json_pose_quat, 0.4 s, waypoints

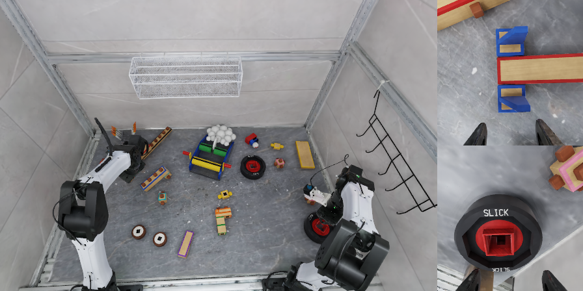R 215 -465 100, -2 -8 -100, 66 -75 4, 55. L 442 313 66, 23 37 -90, 84 -54 -1, 45. Camera -67 -30 912, 61 -4 -79, -5 -100 2
{"right": {"position": [0.215, -0.465, 0.100], "rotation": [0.032, 0.935, 0.352, -0.022], "gripper": 0.055}, "left": {"position": [0.442, 0.313, 0.066], "rotation": [0.110, -0.857, -0.465, -0.195], "gripper": 0.045}}

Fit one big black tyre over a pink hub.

{"right": {"position": [0.205, -0.459, 0.094], "rotation": [0.014, 0.935, 0.352, -0.040], "gripper": 0.056}, "left": {"position": [0.443, 0.314, 0.072], "rotation": [0.112, -0.856, -0.465, -0.198], "gripper": 0.046}}
